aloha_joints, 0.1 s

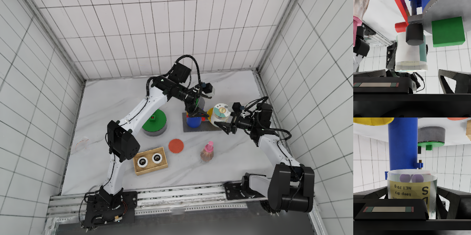R joints -10 68 32 4 -66 -30, 298 -199 193, 49 85 -21, -87 50 0, 73. L joints -41 127 130 -56 51 48, 315 -139 262, -22 -84 -50, 96 -27 2, 95. Camera -121 13 933, 50 -2 -86, -7 -100 -2
[-0.708, 2.215, 2.274, -0.985, 0.888, 0.830, 0.99, -0.169, 1.186, 0.565, 0.070, -1.160, -0.523, 0.77]

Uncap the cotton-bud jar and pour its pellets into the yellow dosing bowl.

[-0.707, 2.206, 2.258, -0.981, 0.887, 0.820, 0.99, -0.169, 1.189, 0.561, 0.075, -1.155, -0.519, 0.73]
